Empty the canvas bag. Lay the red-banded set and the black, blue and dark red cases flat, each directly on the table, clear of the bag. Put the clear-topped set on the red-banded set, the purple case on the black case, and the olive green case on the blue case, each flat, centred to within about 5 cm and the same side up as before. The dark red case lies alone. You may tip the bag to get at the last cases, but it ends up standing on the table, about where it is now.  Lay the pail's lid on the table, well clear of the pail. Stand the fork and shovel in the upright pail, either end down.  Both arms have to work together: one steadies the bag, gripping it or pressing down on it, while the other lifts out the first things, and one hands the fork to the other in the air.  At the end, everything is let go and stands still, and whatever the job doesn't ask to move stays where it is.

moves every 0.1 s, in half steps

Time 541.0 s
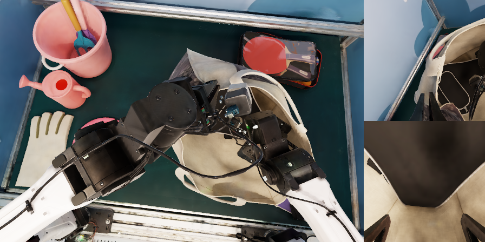C575 R554666282519585549550449570096 L509606293563541566536560429008

R508520487489498495500
R508516487492498497500
R507510489494500497500
R503506492
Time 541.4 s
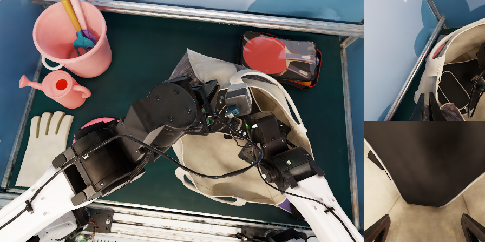C575 R555668280520587545549451572096 L509606293563541566536560429008

hold
hold
hold
hold
R506510515504500503500
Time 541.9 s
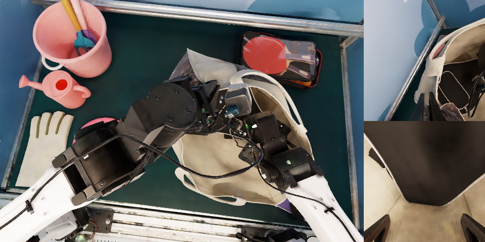C575 R556668280521587544549451573096 L509606293563541566536560429008

R512522529509500507500
R510520529509500507500
R502516532509498507500
R494510535511496507500
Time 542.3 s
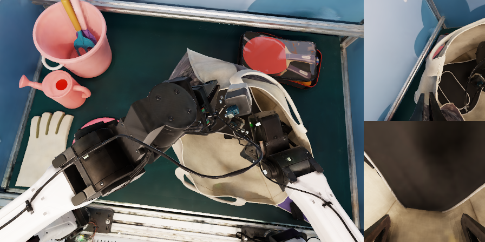C575 R558672282520587545550452572096 L509606293563541566536560429008

R494514533509496507500
R497518529507498505500
R495514529506498503500
R493512527506498503500
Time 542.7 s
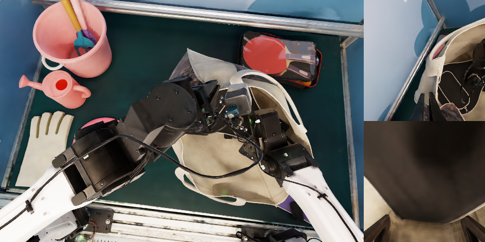C575 R558676285519587545551452572096 L509606293563541566536560429008

R495508525506498503500
R495508523506498503500
R495508523506498503500
R495508523506498503500
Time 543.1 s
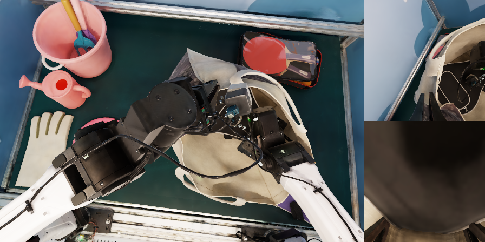C575 R557678286519587546551451571096 L509606293563541566536560429008

R496506519506498503500
R496500515504498503500
R497496512
R497496512
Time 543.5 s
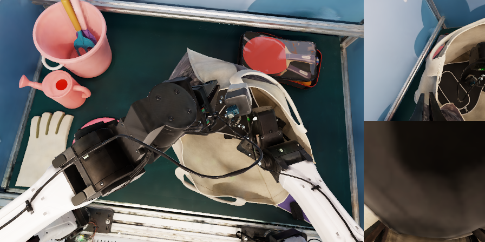C575 R557679287518587546550452572096 L509606293563541566536560429008

R497496512
R497494512
R497494512
R497494510
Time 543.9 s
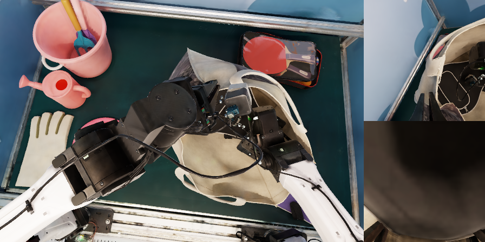C575 R557679287517587546550452572096 L509606293563541566536560429008

R497494510
R497494510
R499494508
R499494508
R499492508
R499494508
R499494506
R499494506
R499494506
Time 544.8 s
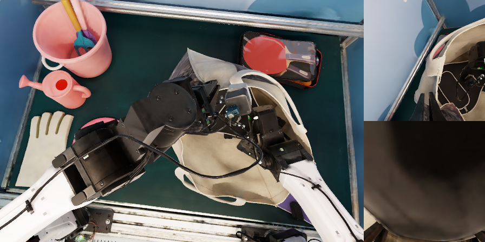C575 R557679288517587547550452572096 L509606293563541566536560429008

R499494504
R500496502
R500496502
hold
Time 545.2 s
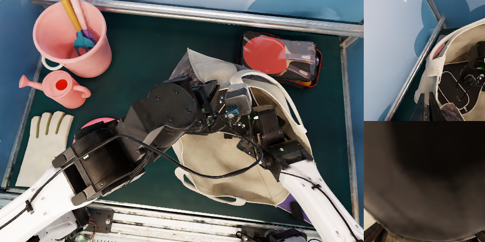C575 R557679288517586548550451571096 L509606293563541566536560429008

hold
hold
hold
R501502496
